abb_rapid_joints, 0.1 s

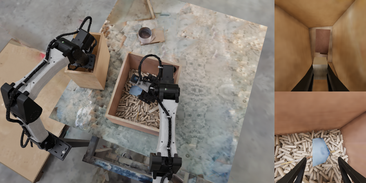R joints 25 142 145 -74 -31 -67, 451 11 151, 3 58 -82, 99 9 10, 78. L joints -1 114 105 -68 -8 -20, 430 315 147, 21 13 -97, 35 -93 -5, 28. Camera 219 -90 942, 25 14 -96, 50 -87 0
T_ROB_R: MoveAbsJ [25.3,142.3,144.8,-74.0,-30.8,-66.6], vmax, fine, tool0;
T_ROB_R: g_MoveTo 78.1;
T_ROB_L: MoveAbsJ [-1.1,114.3,104.6,-68.1,-7.5,-20.4], vmax, fine, tool0;
T_ROB_L: g_MoveTo 28.3;

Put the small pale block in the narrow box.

T_ROB_R: MoveAbsJ [25.8,144.0,146.2,-74.0,-30.5,-67.5], vmax, fine, tool0;
T_ROB_L: MoveAbsJ [-0.1,116.2,97.3,-62.6,-2.4,-21.7], vmax, fine, tool0;
T_ROB_L: g_MoveTo 0.0;
